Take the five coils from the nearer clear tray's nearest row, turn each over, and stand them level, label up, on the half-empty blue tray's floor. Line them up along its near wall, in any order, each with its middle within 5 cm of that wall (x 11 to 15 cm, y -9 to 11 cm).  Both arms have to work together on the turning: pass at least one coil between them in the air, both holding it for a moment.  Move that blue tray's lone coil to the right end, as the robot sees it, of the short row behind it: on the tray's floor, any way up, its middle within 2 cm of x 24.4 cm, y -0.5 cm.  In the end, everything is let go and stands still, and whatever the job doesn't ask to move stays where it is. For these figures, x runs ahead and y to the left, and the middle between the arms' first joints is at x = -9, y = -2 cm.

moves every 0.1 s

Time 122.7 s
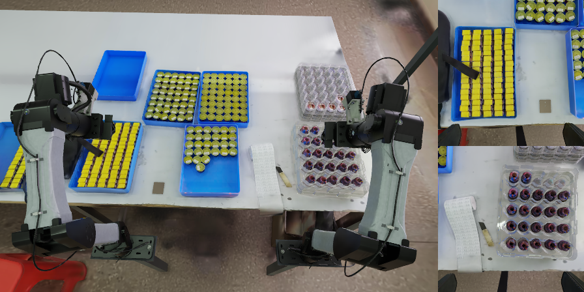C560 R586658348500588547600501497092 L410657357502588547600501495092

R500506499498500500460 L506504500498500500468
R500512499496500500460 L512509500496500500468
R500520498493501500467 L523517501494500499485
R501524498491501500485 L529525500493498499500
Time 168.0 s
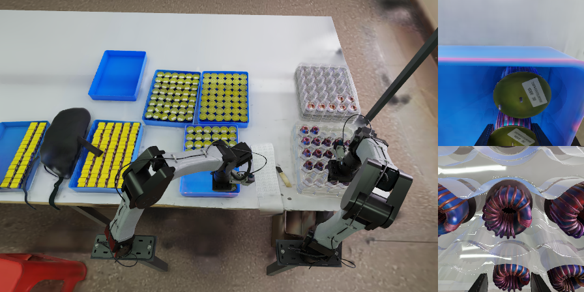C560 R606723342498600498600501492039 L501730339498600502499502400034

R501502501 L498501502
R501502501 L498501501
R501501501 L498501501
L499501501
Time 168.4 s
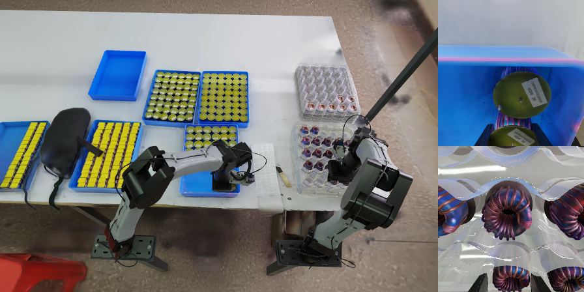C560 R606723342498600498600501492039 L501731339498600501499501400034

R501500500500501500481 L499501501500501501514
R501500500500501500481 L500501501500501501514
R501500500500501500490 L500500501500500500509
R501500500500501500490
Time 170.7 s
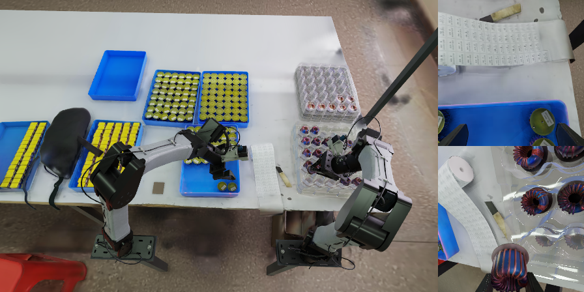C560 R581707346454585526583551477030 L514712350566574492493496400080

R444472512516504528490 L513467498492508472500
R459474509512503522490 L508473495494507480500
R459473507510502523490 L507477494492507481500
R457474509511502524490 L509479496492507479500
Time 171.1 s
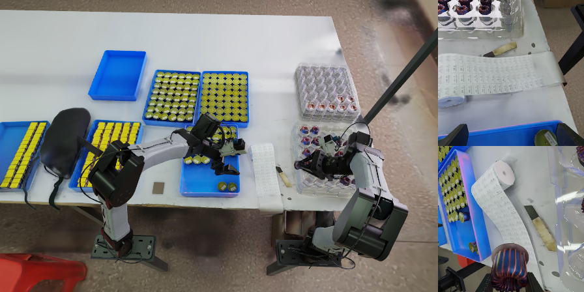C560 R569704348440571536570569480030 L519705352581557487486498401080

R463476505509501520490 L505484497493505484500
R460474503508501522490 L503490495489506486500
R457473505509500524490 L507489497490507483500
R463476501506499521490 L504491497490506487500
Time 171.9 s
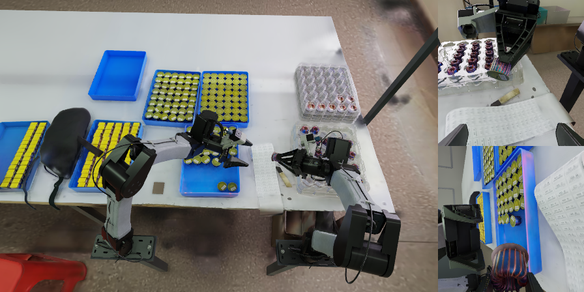C560 R549698353421541545543590493030 L527696355594523477476503403080

R471479495499497520490 L514493489488508491500
R472480494498496519490 L515494490488507492500
R478484492495496516490 L512496489488507495500
R482485492495496515490 L511493490489507495500
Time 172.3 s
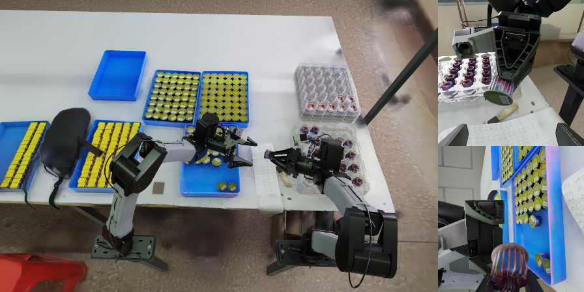C560 R542696353416529545530595495029 L531696355595511472471501404080

R484486494497496513490 L511490492491507494500
R485488494497496512490 L511490494492506494500
R486491493496495512490 L511490494492506495500
R487493493495496510490 L510490495493506496500
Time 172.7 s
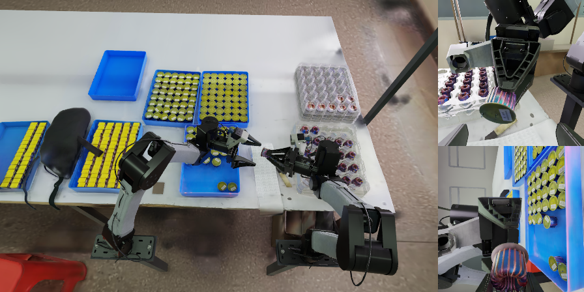C560 R539693354413520545520598496029 L534694354595502468468501405080

R487494493495495512490 L509490495493507494500
R487492494497494514490 L509490495493508491500
R490496494494495511490 L507495495491507496500
R492500492490495508490 L505500496489505503500
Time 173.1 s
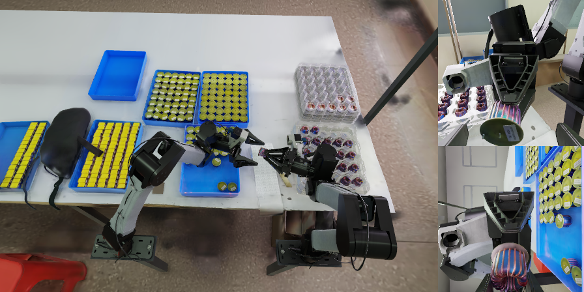C560 R537693354411511543510599496029 L535693354593492463463503407080

R494496493494496504490 L504496496493503503500
R495494494499496502490 L504491497497502500500
R496493495500496502490 L504491497
R496493495501497501490 L504491497
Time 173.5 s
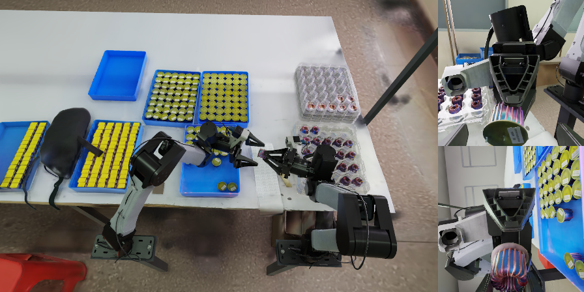C560 R537693353410511541508599491029 L536693353592492462462498408080

R496494496502497501490 L503493497
R498494498 L501495498
R499495499 L500496500
R500496499 L500497500
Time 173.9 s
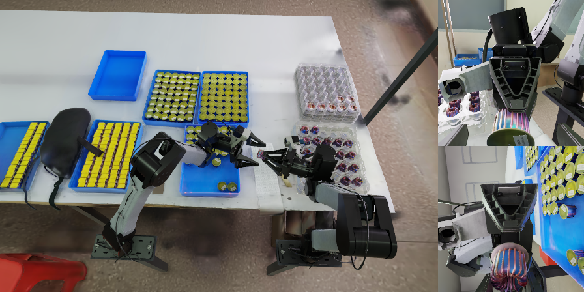C560 R536692352409510539507599492029 L536692353592492461461497408080

R500496500 L500498500
R500498501
hold
hold
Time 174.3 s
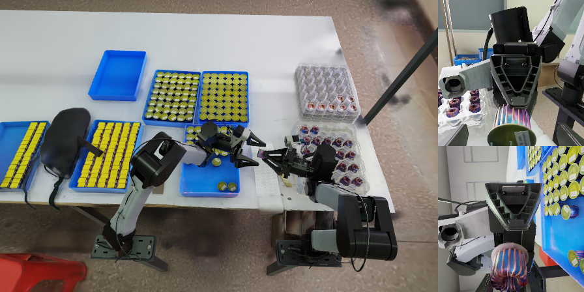C560 R536691352409509539508600494029 L536692353592492461461498408080

hold
hold
L499498501501500500473
L499498502501500500473
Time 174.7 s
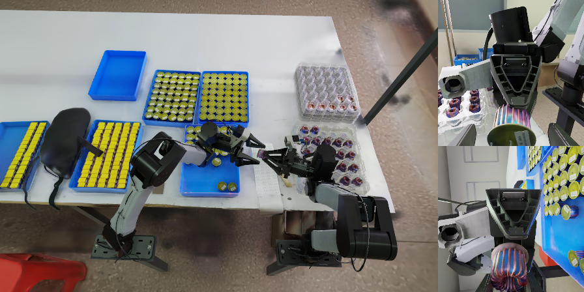C560 R536691352409509539508600494029 L536692353592492461461498408060

L499498502501500500460
L499498502501500500472
L499498502500500500487
L499498502500500500493
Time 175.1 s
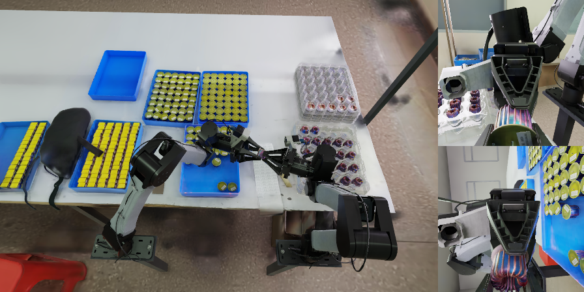C560 R536691352408509539507600494029 L536692353592492461461498408033

L499498502500500500493
L499498502501500500493
L499498502
L500498501
R501500501499501500526 L500498500
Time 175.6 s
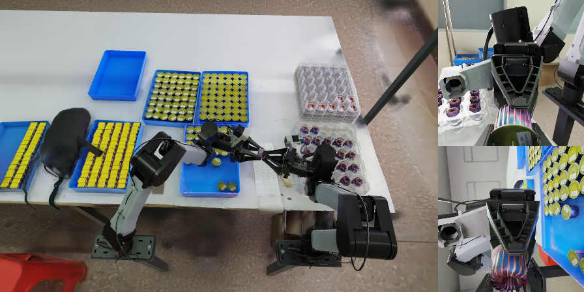C560 R536691352409509539507600494034 L536692353592492461460498408033

R501500501499501500526 L500498500
R500500500500500500516 L500498500
L500498501
L500498501
L500498501
R506499497500500499500 L500498501
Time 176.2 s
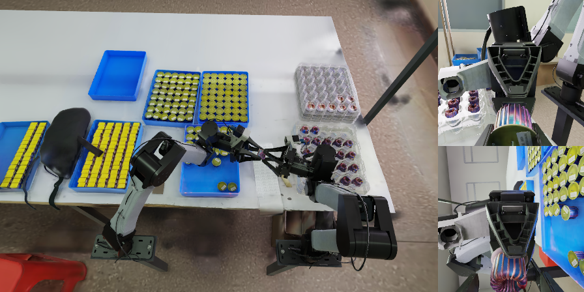C560 R536692352409510540507599492054 L536692353591492460460498409033

R511499495 L500498500
R516495494504500495500 L499499500500498502490
R520490493508500491500 L498499500501497505490
R522486495513500487500 L493498498504495509490
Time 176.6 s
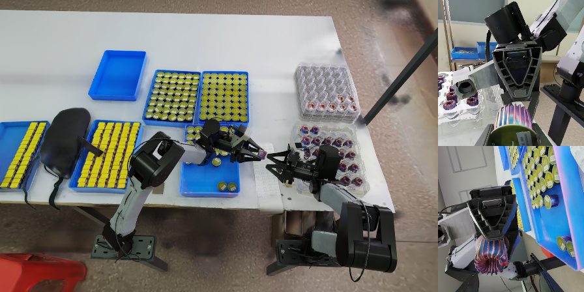C560 R540696348410519539510596475054 L537694353592498461461490408033

R524482498519499484500 L488497496508493512490
R528484500520498482500 L481501493512492514490
R532487501521498480500 L477504494516492514490
R539491503521498476500 L474509494517493515490
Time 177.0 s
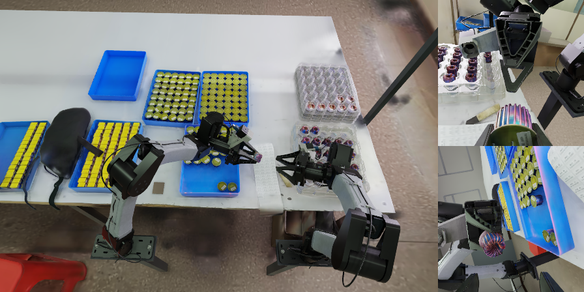C560 R549694346414531540521594474054 L531694350593519468471483406033

R544497504519497472500 L473512497517494516490
R534499506518496476500 L480511500514496510490
R536502506516496474484 L480512501512496511490
R539505502509497475484 L476516498508496516490
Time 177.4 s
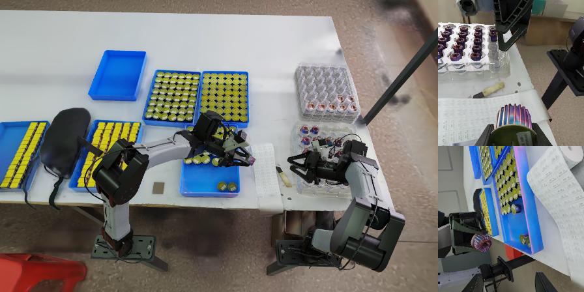C560 R559695345421546541541589480043 L525697348589538475478488403033

R534504503507498479492 L480513498506496513490
R537505503504497478500 L481509500508497513490
R541506500500497477500 L477511497506496517490
R535505501501498481500 L482508498505497513490
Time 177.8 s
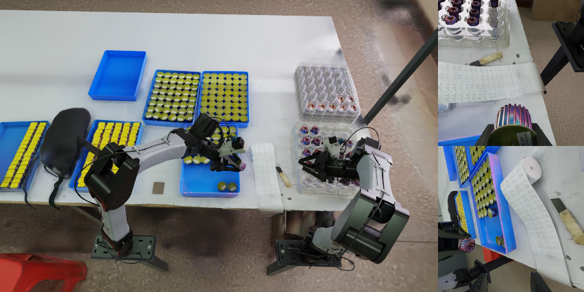C560 R570697346431561540558579481039 L517701346581556480485487402033

R538506500500497480500 L485503501508497513490
R541507497496497479500 L482504498507497516490
R536505499498498482500 L486502499506498513490
R538506497496497481500 L487501499507499513490
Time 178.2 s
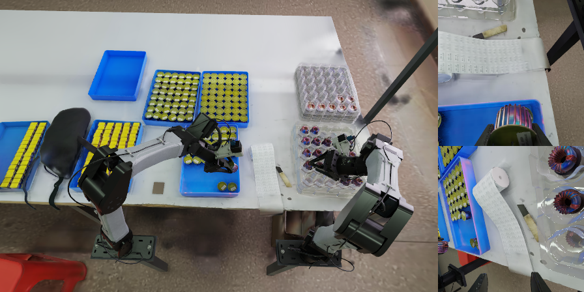C560 R580699345443574535572566479039 L510704346570570486491489401033

R542506495494497480500 L484503496506499516490
R536504498495497483500 L488502496505499513490
R538506496494496482500 L487502497506499514490
R542506494492495481500 L483504496506498517490
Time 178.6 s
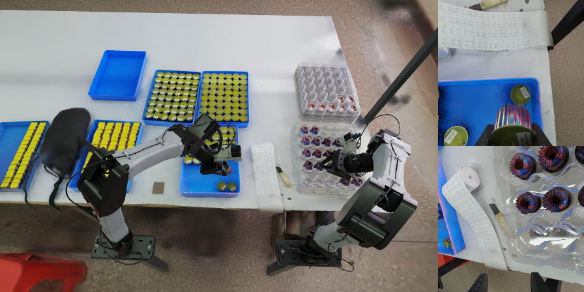C560 R591701345456585528583551478039 L504706344555583489494491401033

R535505496494496484500 L487503497505499513490
R538505495493495483500 L487503498506499515490
R542505494491494481500 L483504496506498518490
R535503495493495485500 L488503497505499514490
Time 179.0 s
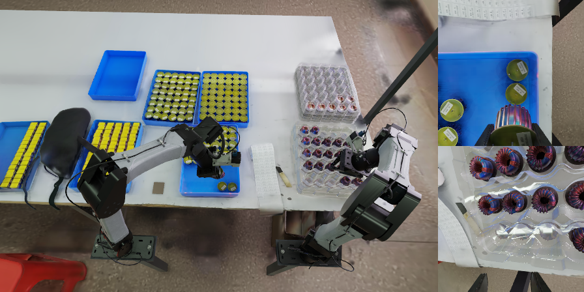C560 R601704344470593519592534479039 L498708342539592494496495400033

R537505493492494484500 L486505498506498515490
R540506492490492483500 L482507498506497519490
R542510493488490480500 L481513496506497523490
R538514492487489479500 L485517499507496524490
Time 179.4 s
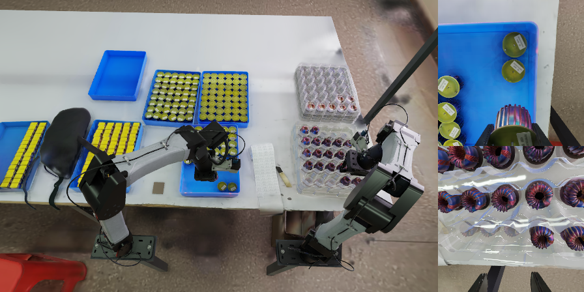C560 R611707342484599506597516484039 L493708340520598500496501400033

R527510493491492484500 L491518502505496518490
R519512497494493488500 L493526502503496514490
R511514499496495492500 L494528502501496510490
R506518498496496495500 L495529499500497509490
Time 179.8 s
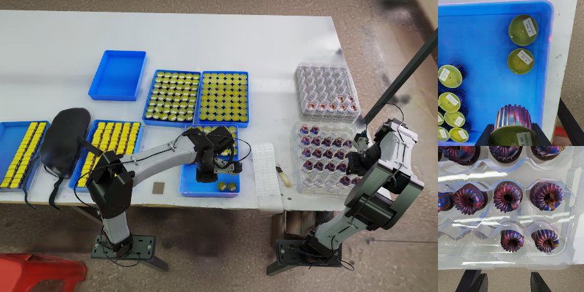C560 R618710342498600501599502489039 L492711341510599506497507400033

R501518494496497498500 L495528497499497508490
R500516495496497500500 L494529494497497508490
R499514496497498500500 L493529493496498507490
R499515497 L493530492496498506490
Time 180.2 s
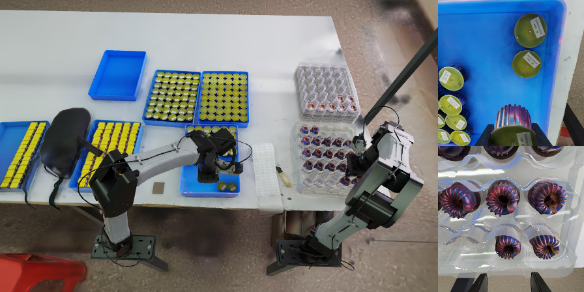C560 R618713342499600500599501490039 L492714342508599508497509400033

R497515496 L493530492496498506490
R497513496 L493528491495498506490
R497512497 L493527491495498506490
R498512497 L493527491495498505490
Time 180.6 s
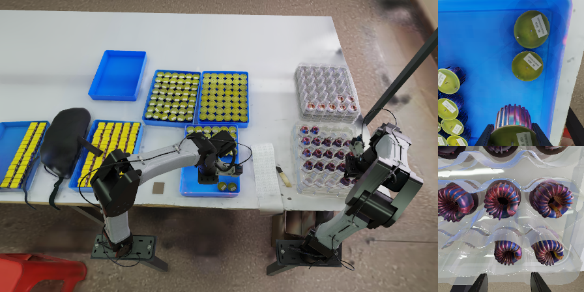C560 R618716342500600499599500490039 L492716342507599509498509400033

R498511497 L494525491495498505490
R497509497 L493523491495498506490
R497507497 L493521491495498505490
R498506497 L494520491495498505490
R498506497 L494520491495498505490
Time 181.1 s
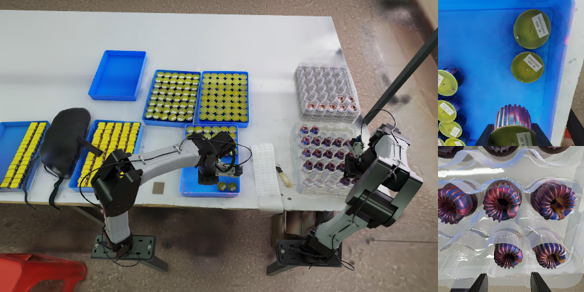C560 R618716341499600499600500490039 L492717342507599508498508400033

R498506497 L494520492495498505490
R498505498 L494517492496499504490
R499503499 L497510495498499502490
R499502500 L500503497
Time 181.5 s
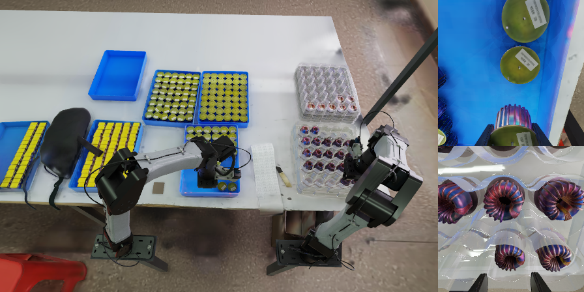C560 R618718341499600498600501491039 L490722340503600505499505400033

hold
hold
hold
hold
R501505501 L500509500498500502490
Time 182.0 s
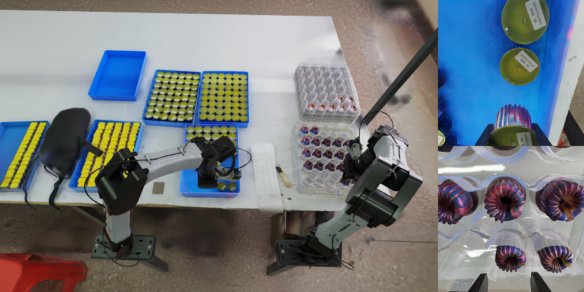C560 R618718341499600498600501491039 L490722340503600505499505400033

R501510501 L500517500497500503490
R500513500 L501522500497500504490
R499513499 L501520501497500504490
R500509499 L501514501498500502490
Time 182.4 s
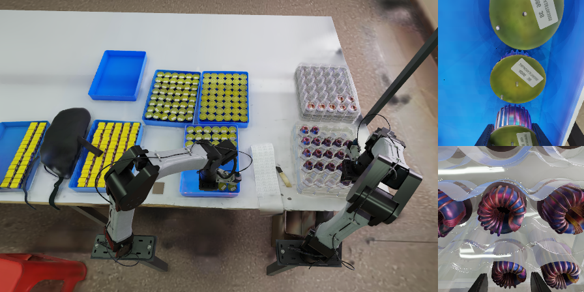C560 R618722341499600498600501491039 L490730340498600501499501400033

R500506500 L502508502
R500503500 L503502502
hold
hold
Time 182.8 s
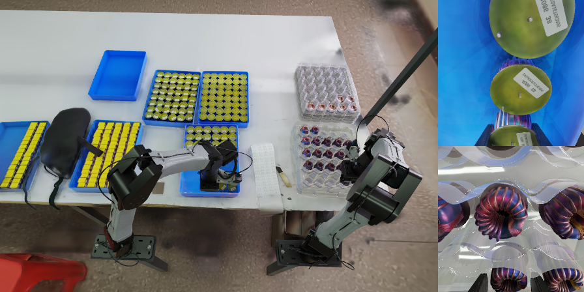C560 R618723341499600498600501491039 L490731340498600501499501400033

hold
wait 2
R500501500501500500481 L500500500500500501514
R500500500501500500481 L500500501500500501514
R500500499500500501490 L500500501500500501509
